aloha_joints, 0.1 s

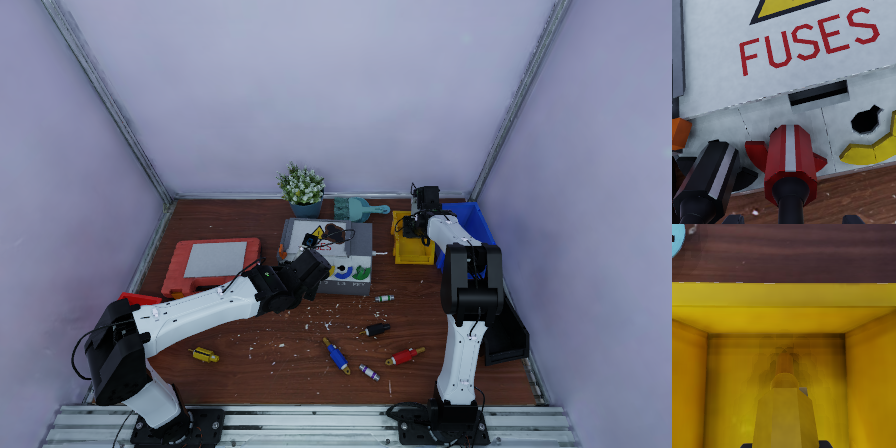R joints 0 122 92 -26 1 0, 534 -313 72, 56 -2 -83, -3 -100 0, 26. L joints -54 97 74 -36 -33 -25, 317 25 162, 71 -4 -71, -25 -95 -19, 44. Camera -117 -69 877, 64 1 -77, 0 -100 -1
[-0.940, 1.687, 1.300, -0.623, -0.572, -0.435, 0.48, -0.002, 2.123, 1.600, -0.448, 0.023, 0.007, 0.29]

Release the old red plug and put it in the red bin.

[-0.911, 1.721, 1.268, -0.529, -0.550, -0.403, 0.48, 0.000, 2.123, 1.604, -0.455, 0.025, 0.011, 0.15]
